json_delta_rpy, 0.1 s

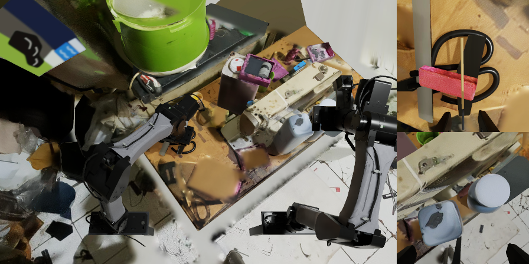R 277 -354 314, 51 0 -86, -1 -100 0, 92. L 293 92 78, 9 -6 -99, -27 -96 4, 30. Camera -74 31 1054, 38 -1 -93, 0 -100 1

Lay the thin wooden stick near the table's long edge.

{"left": {"position": {"x": -2.9, "y": 0.8, "z": -3.0}, "rotation": {"roll": -0.6, "pitch": -3.5, "yaw": 0.3}, "grip": 0.31}}
